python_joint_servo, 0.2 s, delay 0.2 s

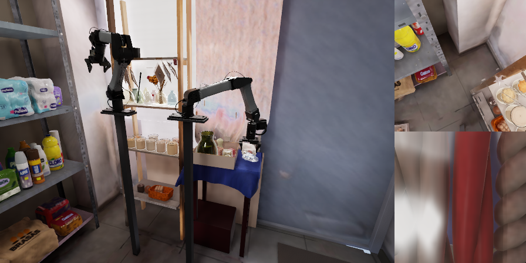R joints -48 166 100 -25 -1 -55, 285 -546 -256, 0 2 -100, 12 -99 -2, 91. L joints 67 53 65 -64 1 1, 95 448 248, 25 55 -80, 91 -41 0, 92. Camera -947 -620 260, 90 32 -31, 33 -94 0
right.servo_j([-0.842, 2.898, 1.740, -0.430, -0.011, -0.963])
right.gripper.move(0.091)
left.servo_j([1.165, 0.934, 1.127, -1.115, 0.010, 0.012])
left.gripper.move(0.092)

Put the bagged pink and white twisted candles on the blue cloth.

right.servo_j([-0.849, 3.072, 1.910, -0.422, 0.015, -0.901])
right.gripper.move(0.081)
